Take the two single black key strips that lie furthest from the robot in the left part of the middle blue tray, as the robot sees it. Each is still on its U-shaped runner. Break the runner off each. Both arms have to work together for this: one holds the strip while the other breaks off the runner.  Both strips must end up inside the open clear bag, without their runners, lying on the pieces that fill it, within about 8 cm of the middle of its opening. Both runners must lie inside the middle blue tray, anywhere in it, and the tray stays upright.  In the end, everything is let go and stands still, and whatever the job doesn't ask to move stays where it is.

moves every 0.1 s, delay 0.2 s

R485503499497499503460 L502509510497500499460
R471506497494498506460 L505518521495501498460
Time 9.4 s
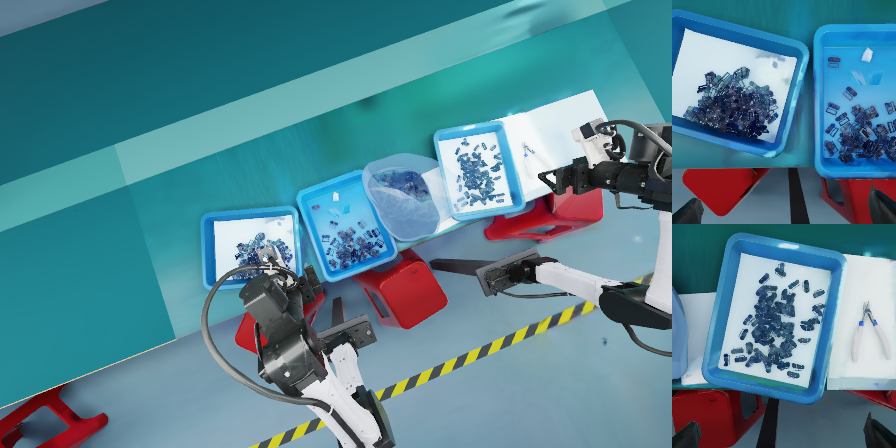C584 R634667300483590541593501536092 L470665237484589543593499537092

R447510495489496511460 L508534537490502497462
R430511494485496515477 L509544547487501496480
R419510492483497518488 L510550552485500496491
R416506492483498520500 L510550552485499496500
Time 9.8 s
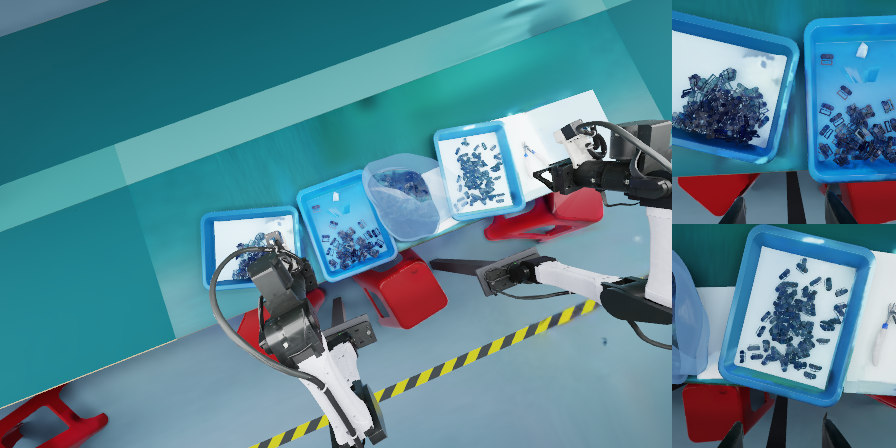C584 R624670299478592533591507542037 L472672245488592538594499533038

R416502492484499522500 L509546553487499497500
R414501493484499523500 L508539557489499498500
R413501491482499522500 L508539558491500498500
R413501489481498522500 L509542556490500498500
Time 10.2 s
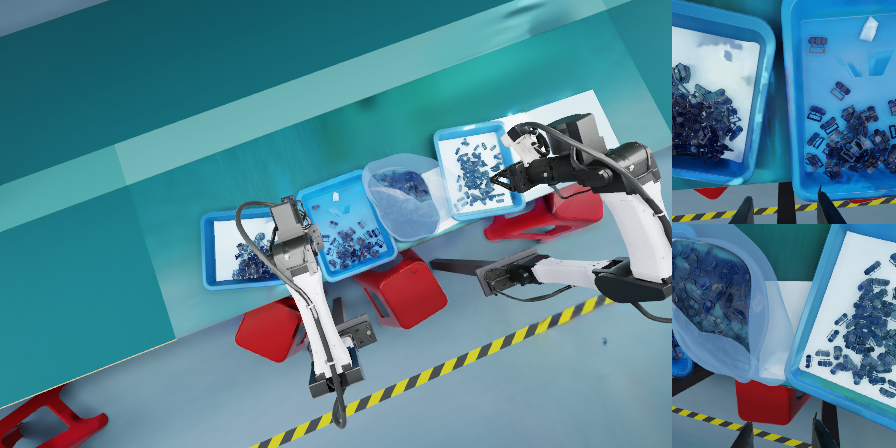C584 R599677297463592514585528545031 L476692262496599517595499531033

R413501489480497522500 L510547550490500498500
R414500487479496521500 L509550548492501498500
R414499486479496521500 L507548533495500499500
R414498486479495521500 L504544521
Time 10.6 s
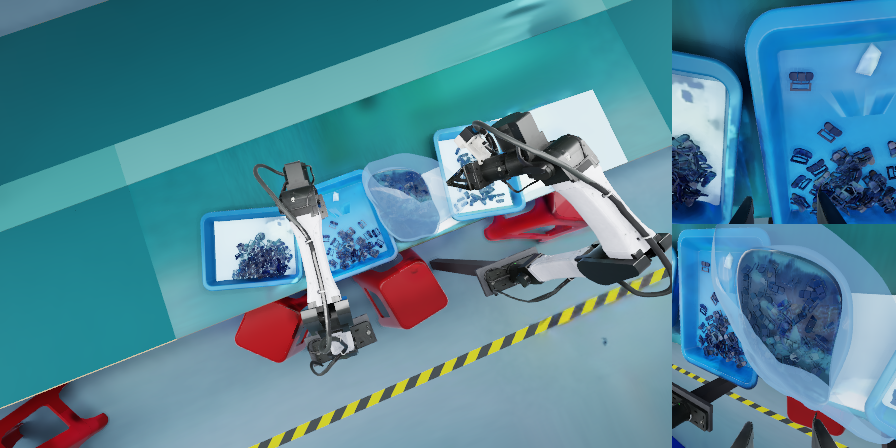C584 R572683296447585496576550542031 L479710280500600503596499529033

R415498485478495521500 L502532512
R416498485477494520500 L503528503
R427497484479495517500 L504522499
R438494485481495515500 L504517499
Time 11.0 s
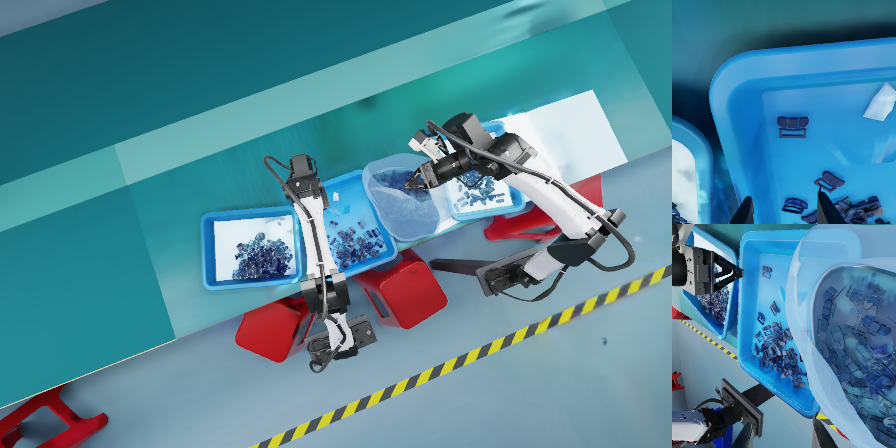C584 R545688295433571479562570535031 L480724286500600500595500530033

R457489487485496512500 L504510500
R469486490489497510500 L504507500
R482485492492498507500 L503505501
R488485493495498506500 L503505502
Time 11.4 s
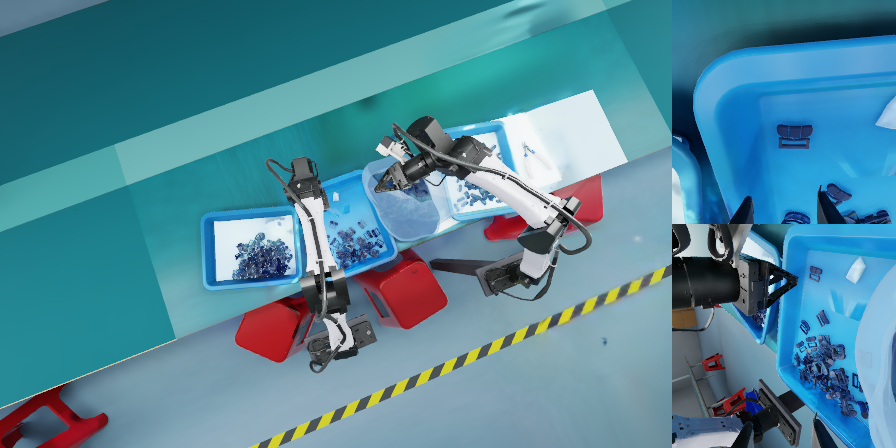C584 R527691292426558466552581526031 L480728286501600499595500530033

R491487494497498505500 L503504502
R492488495498498504500 L503504502
R492489496498498504500 L503504501
R492489496498498504500 L502504500
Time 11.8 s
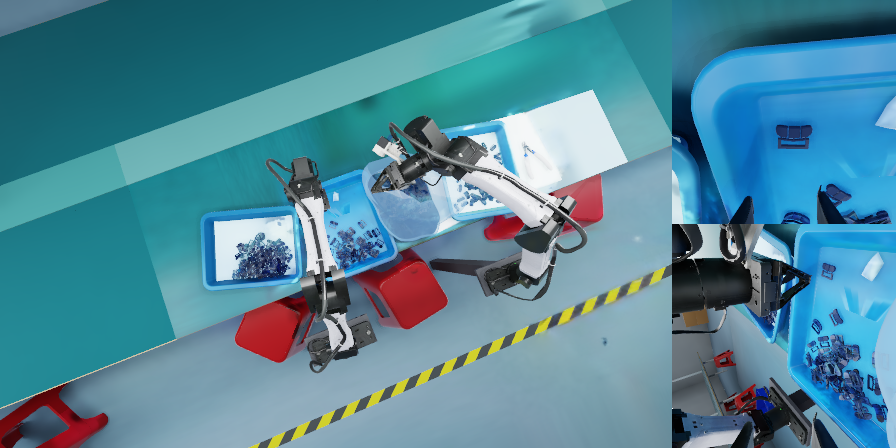C584 R525690292425555464551583522031 L480728286501600499595500530033

R495493495498498503500 L500503500
R497496497
R498498499
hold
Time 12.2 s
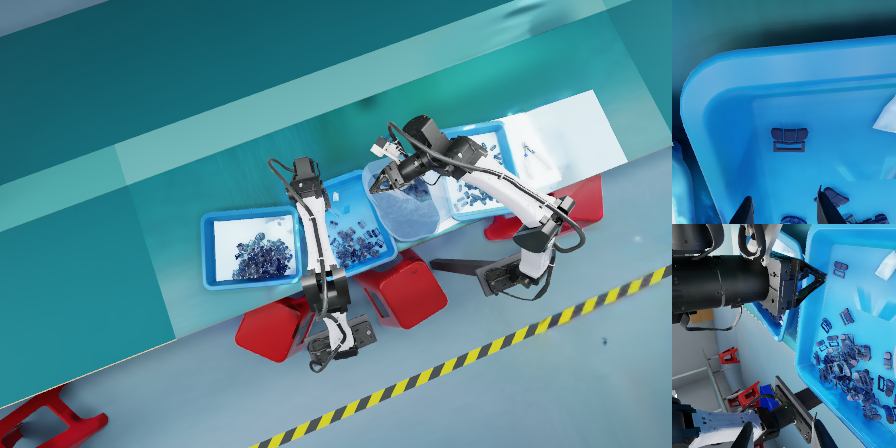C584 R524688291424553462548585522031 L481729286501600499596500530033

L499498500
L499498500
L499498500
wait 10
L502503499
L504508497500501499500
L504513496
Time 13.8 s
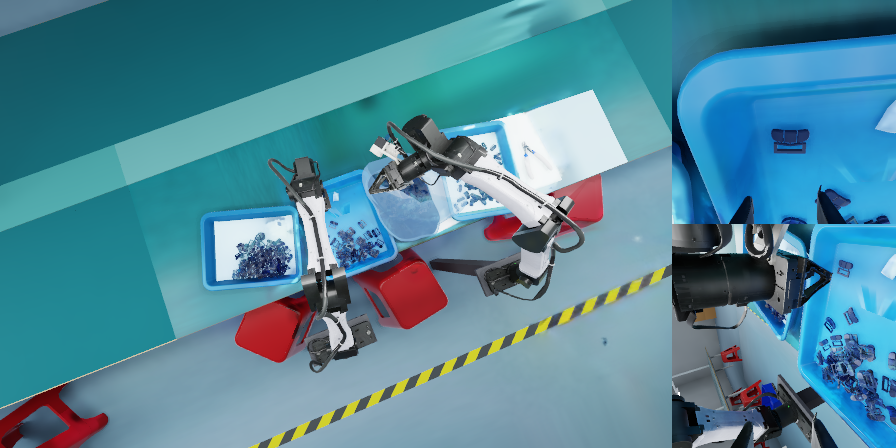C584 R523688290424552461547586521031 L481730286500600499596500530033

L504514497
L503514499
L503515500
L503514500
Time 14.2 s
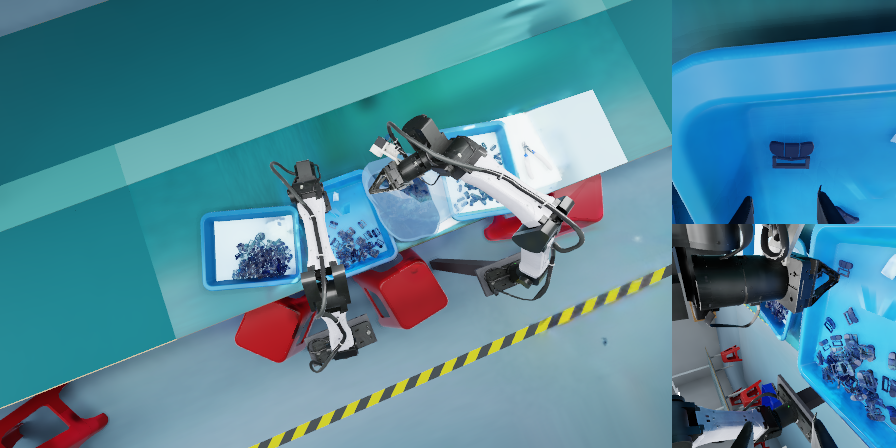C584 R523688290424552461547586521031 L481735285501600498596500530033

L504514499
L504514498
L504513498
L504512498
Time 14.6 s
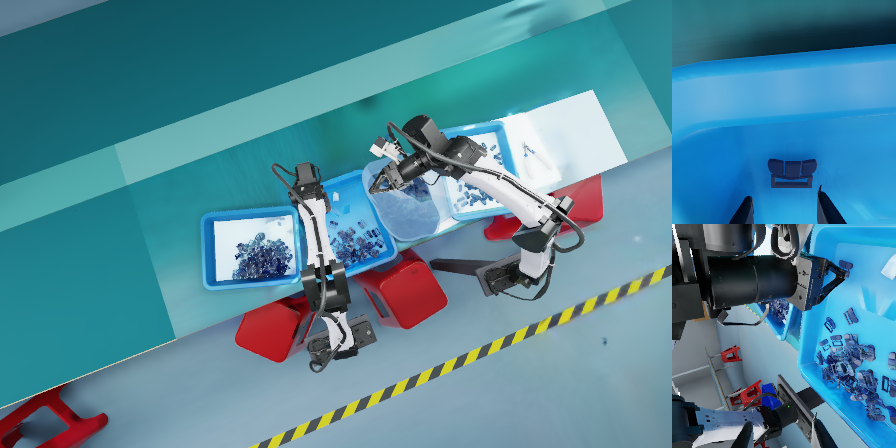C584 R523688290424552461547586521031 L481738286500600500596500530033

L504512498
L504511497
L504511497
L504510497
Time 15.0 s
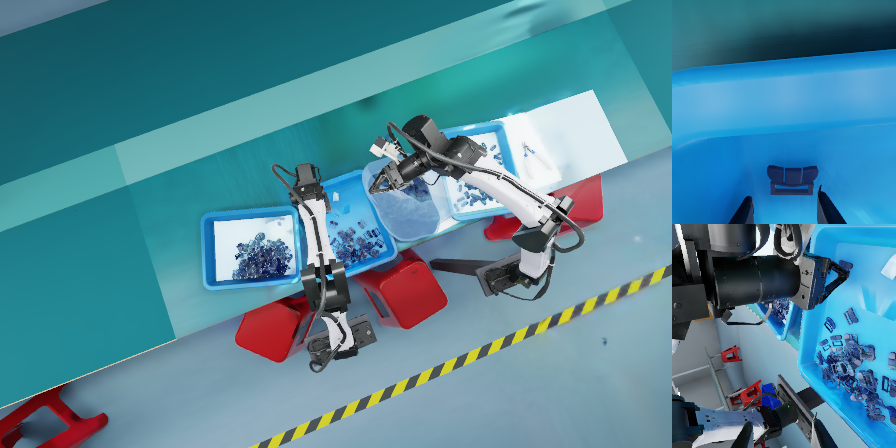C584 R523688290424552461547586521031 L481739286500600501596500530033

L504510498
L504509498
L504508498
L503505499
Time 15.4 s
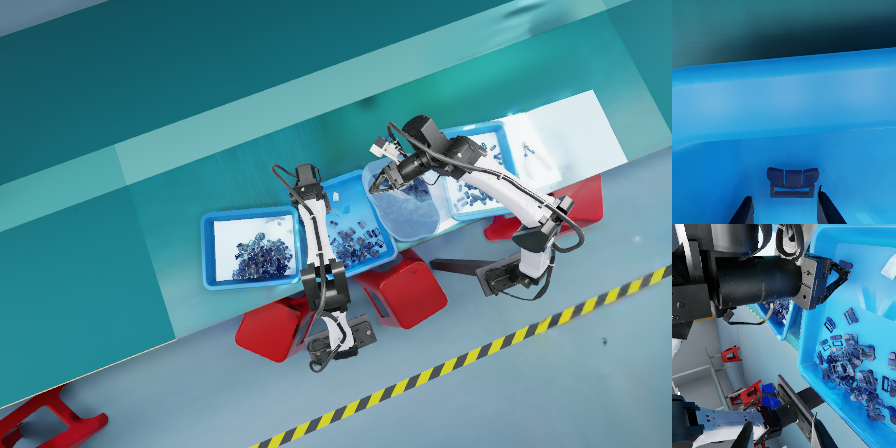C584 R523688290424552461547586521031 L481740286500600500596500530033

L503503499
L502503499
L502503499
L502502499
hold
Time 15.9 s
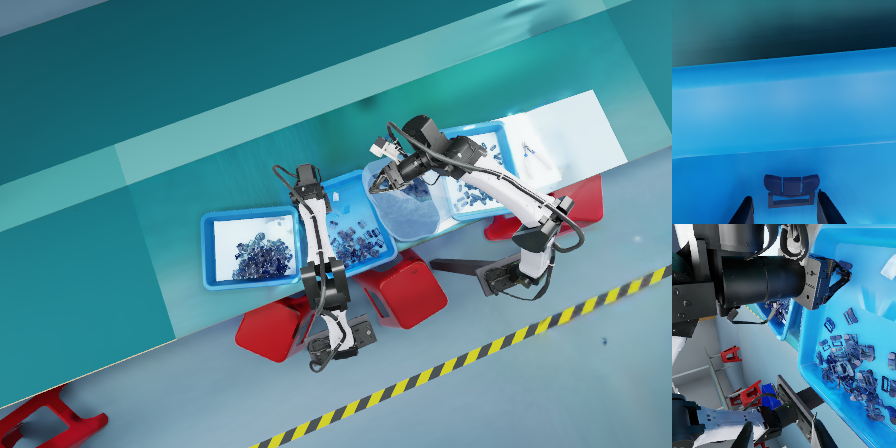C584 R523688290424552462547586521031 L481741285500600499596500529033

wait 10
L500501499500500500476
L501501499500500500476
L498501498499500501486
L497501498499500501486
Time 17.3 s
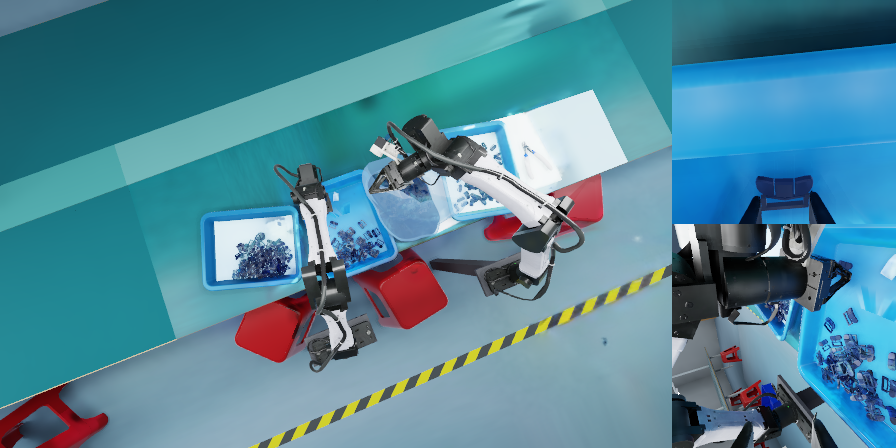C584 R523688290424552462547586521031 L482741286501600499596499529024

L497501498499500501486
R497502498 L497486498502503500490
R494504497 L497472499504507499490
R490509493 L499450498509517497490
R487513491 L501429500516525495490
R486517489498501497500 L503421503524533493490
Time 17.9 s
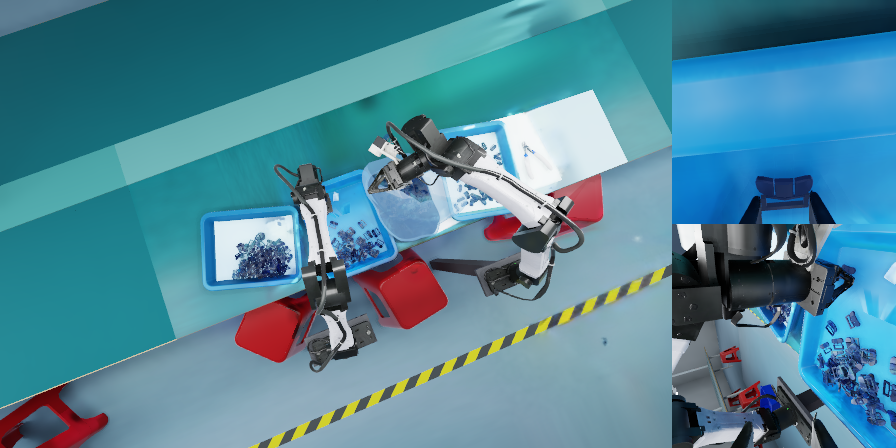C584 R522687290423551462545586523031 L483741285502600498597498524024

R487521489497502496500 L505423503528537492490
R487523490497502496500 L506439497527539491490
R488525490496502495500 L507452496527541490490
R488526490496502494500 L509457495527542490490
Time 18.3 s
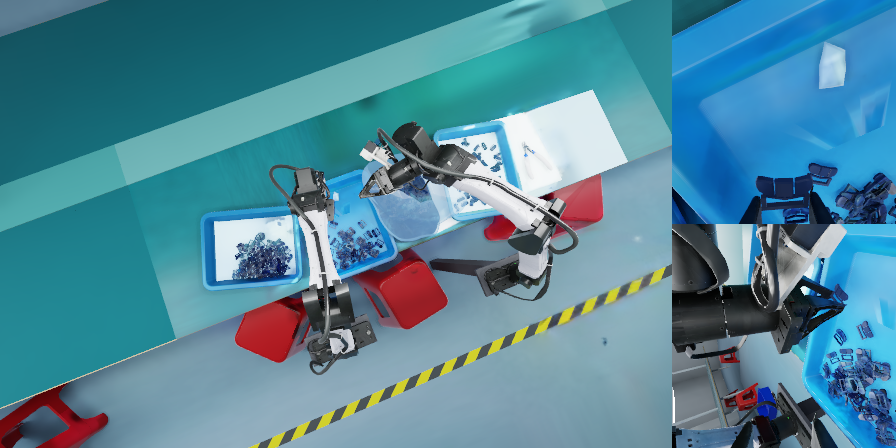C584 R516689287422550463543587526031 L487725283513599511599488491024

R488526489496502494500 L511456496529542490490
R488524490496502496500 L512454497531542490490
R487521490497502497500 L513453497532543490490
R490521491496502496500 L511455497530538491490
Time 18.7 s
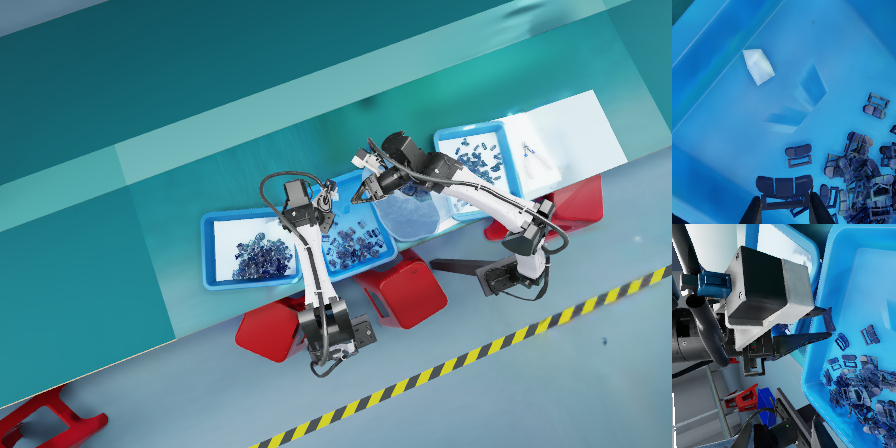C584 R511694284422551463544586525031 L491720279532593519585481450024

R493523492496501494500 L510458496528534492490
R495521494497501495500 L506461498525526494490
R495515497498502496500 L504462500522521495490
R497512504499504497500 L506464502519517495490
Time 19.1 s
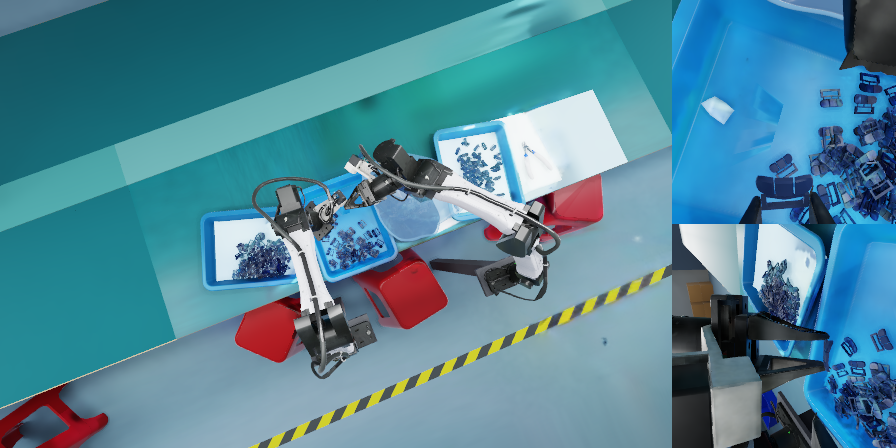C584 R507697280423550461544587524031 L495715277549584522560486421024

R498513508500505496500 L509464505518514495490
R499514512500506496500 L511465509517511495490
R500515515501507495500 L511466509515509496490
R500516516501507495500 L512466509514508495490
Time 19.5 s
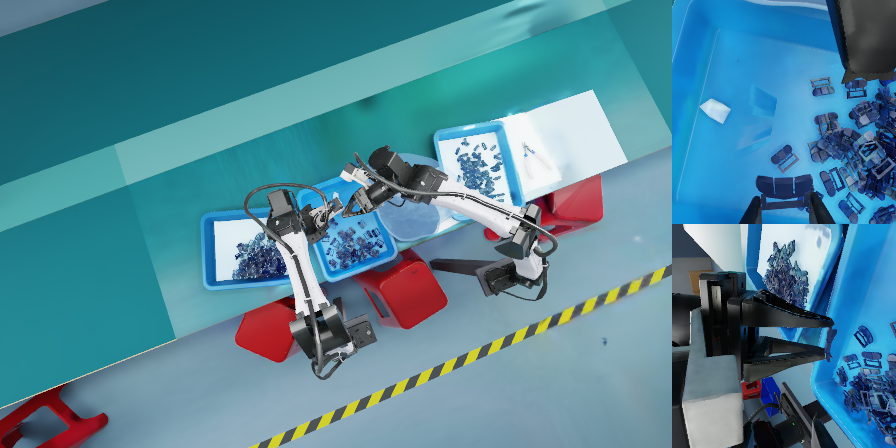C584 R505697275424548456542588524031 L493714274553582522551490415024

R500516517502508495500 L512466509513507496490
R500516517502508495500 L512467509513507496490
R500517518502508495500 L512467509513507495490
R500517518502508495500 L512467509513507495490
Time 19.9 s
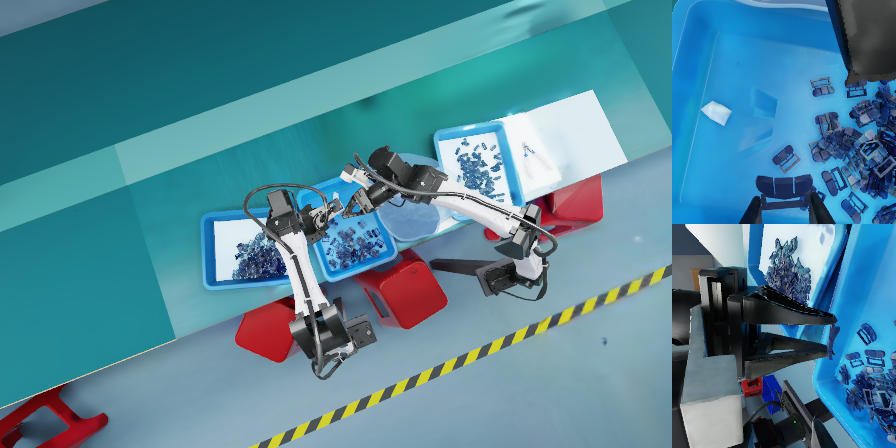C584 R505696275424548455541588524031 L493714275553582522550491414024

R500517517502508495500 L512467509513507495490
R503515516502508495500 L512467509513507495490
R507514515502508494500 L512467509513507496490
R512513513502508494500 L512468508513507496490
R517510511502508494500 L512468508512507496490
R518505511502508495500 L511468508512506496490
R519492507501505498500 L502473510511501499490
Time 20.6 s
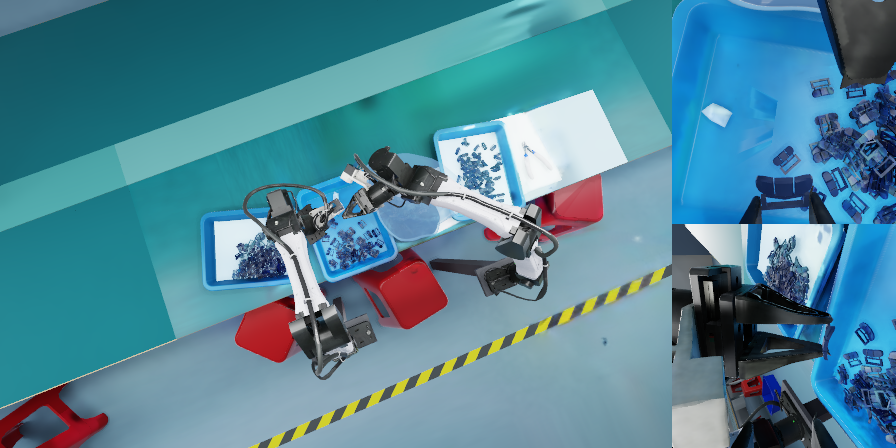C584 R506699275425549456543587524031 L494713274555581522547491412024

R516480506501504501500 L495481506507498500490
R514477505502503502500 L494488502502497501490
R512481505501503502500 L494496501
R510486505 L495501500
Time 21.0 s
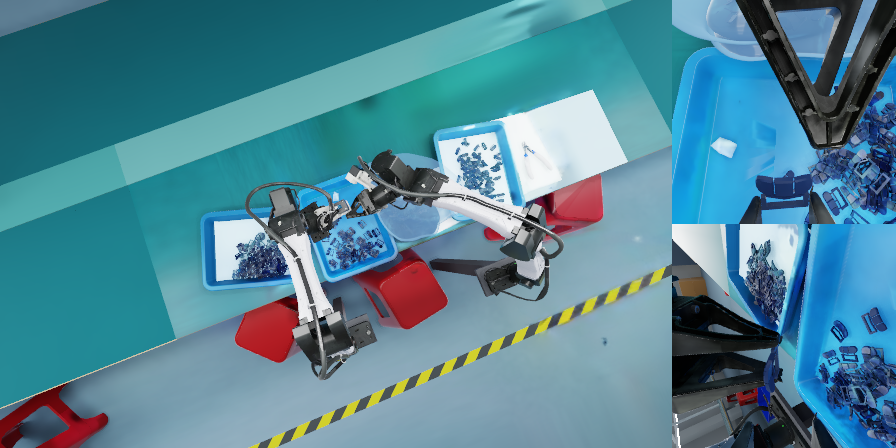C584 R509702276425553459548585523031 L498706276560576526542498409024

R510489506 L495502499
R509489506 L496502499
R509489506 L496502499
R509488506 L496502499
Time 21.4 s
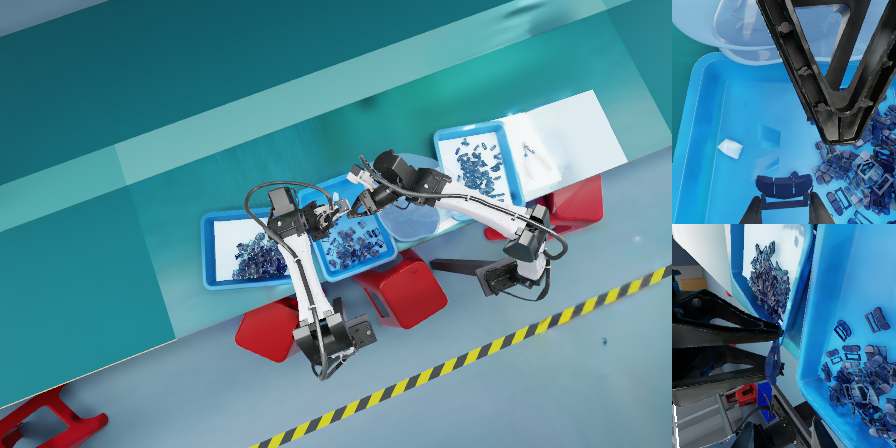C584 R509701276425552460547585523031 L498706277560576527542499409024

R507489505 L496501499
R505491503 L498501500
R502497500
hold
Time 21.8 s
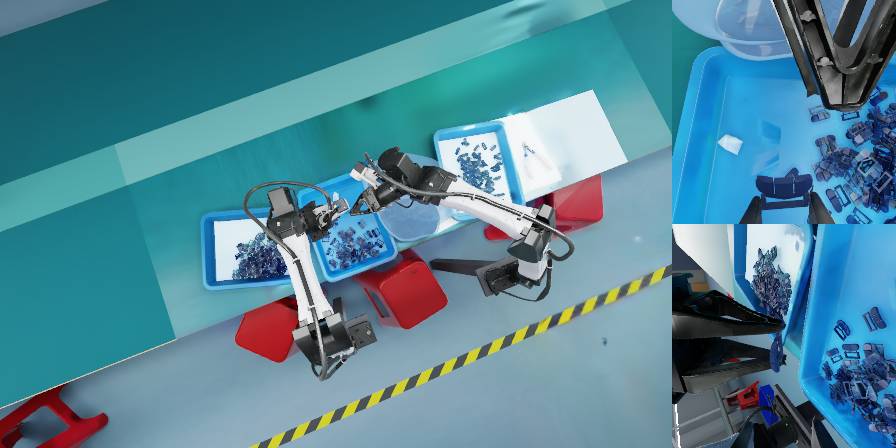C584 R511698277424552462547585522031 L497706277559577527543498410024

R500503500
R500503500
R500502500
R500502500
R500502500
R500502500
R500502500
R500502500
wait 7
R495504501
R490505502
R484507503
R479508503
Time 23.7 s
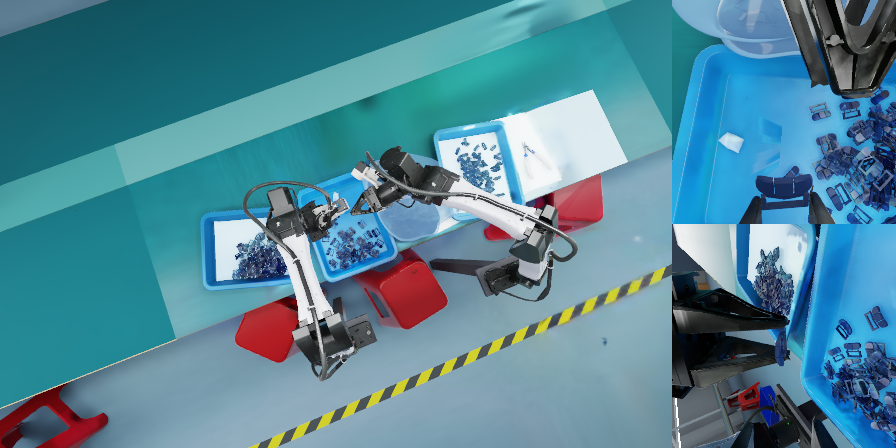C584 R511697277423552462547586522031 L496706277558577527544499410024

R477509502
R477509501
R477509498
R477510493
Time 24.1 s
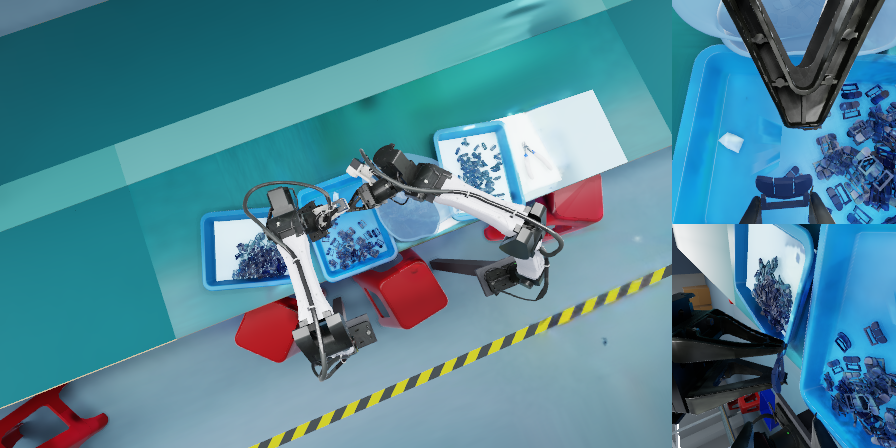C584 R507700280423552463547585522031 L496706277558577527544499410024

R480510489
R482510488
R486508490
R488506493
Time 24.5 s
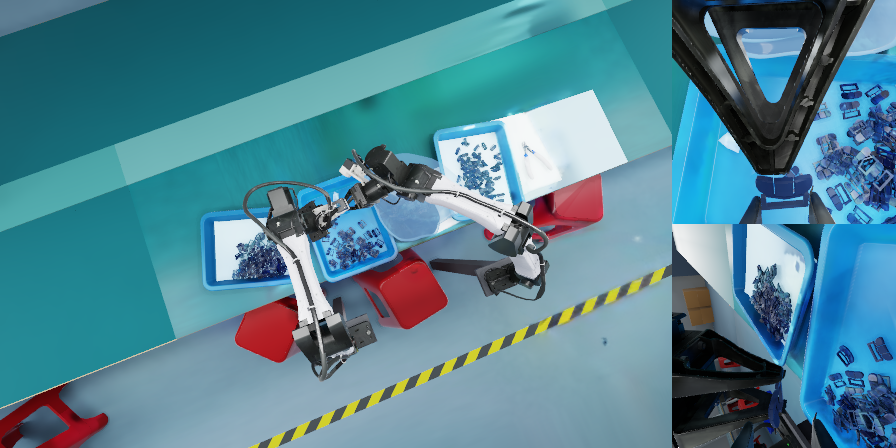C584 R502703280423552463548585522031 L496706277558577527544499410024

R490504494
R491503494
R491503493
R491503493
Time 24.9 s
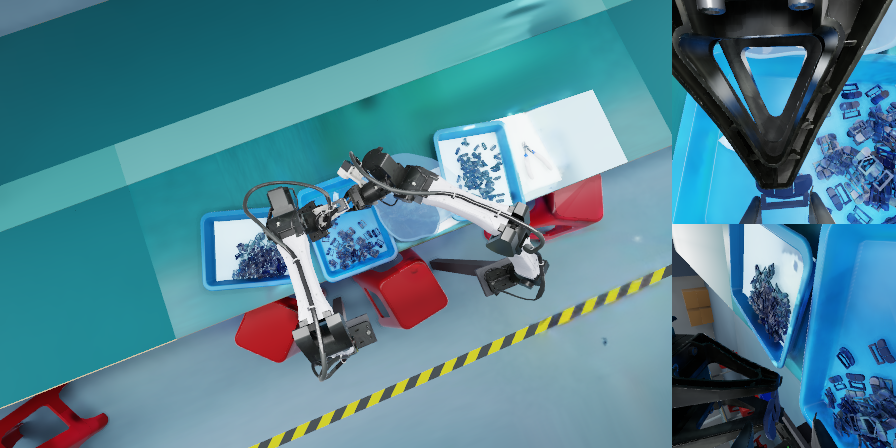C584 R501704280423553463548585521031 L496706277558577527544499410024

R491503493
R493502494
R496500497
R498498500
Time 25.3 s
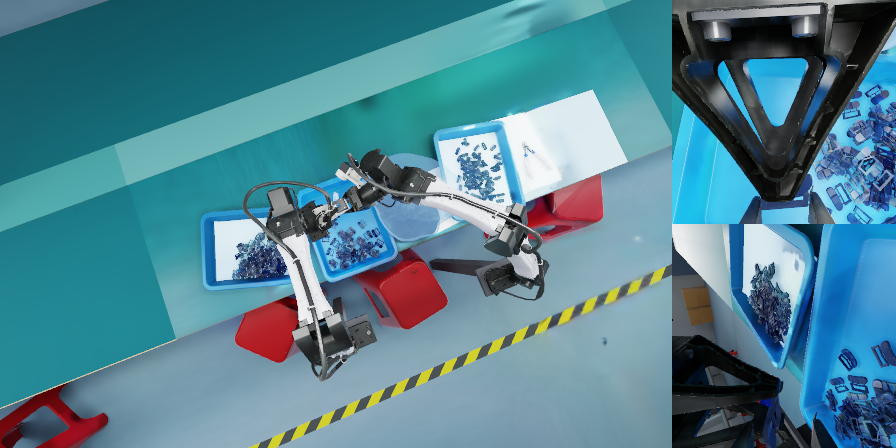C584 R500705279424552462548585522031 L496706277558577527544499410024

R499498501
hold
hold
hold
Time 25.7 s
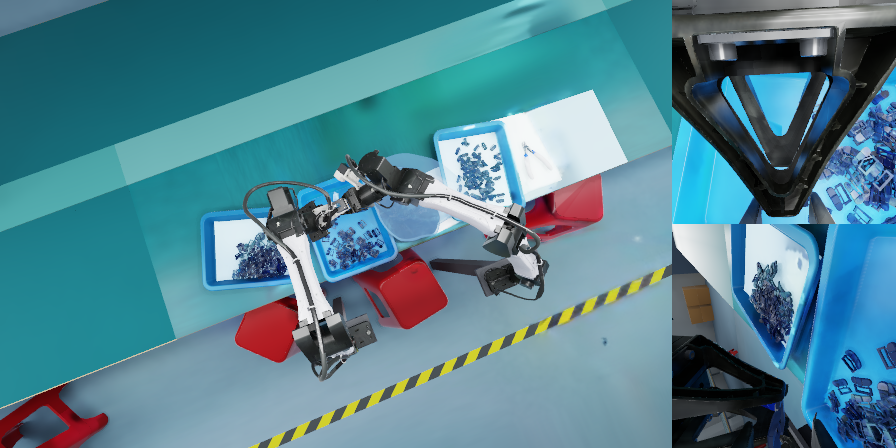C584 R499705278423552462547585522031 L496706277558577527544499410024

R500500501500500499470
R500500500500500499470
R501501500500500499491
R501502500
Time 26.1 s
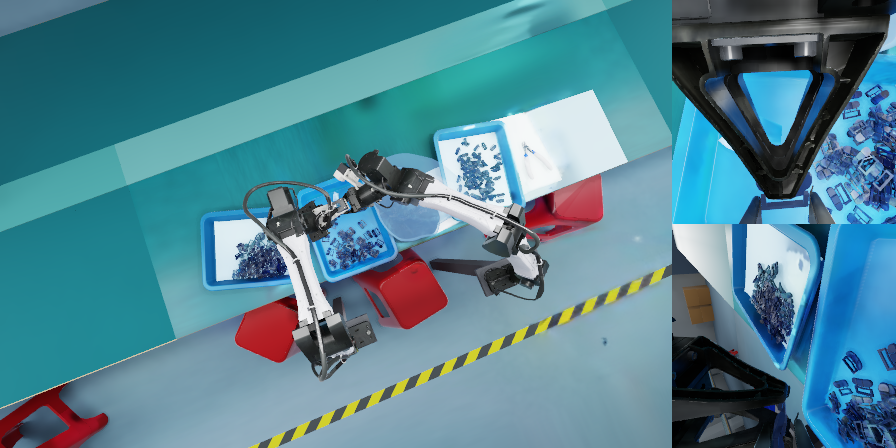C584 R499704278423552462547585522008 L496706277558577527544499410024

R501502499
R501502500
R501502500 L500501499502500497490
R501502500 L500501500503500493490
R501502500 L501502498506500486490
R501503500 L502503498509500480490
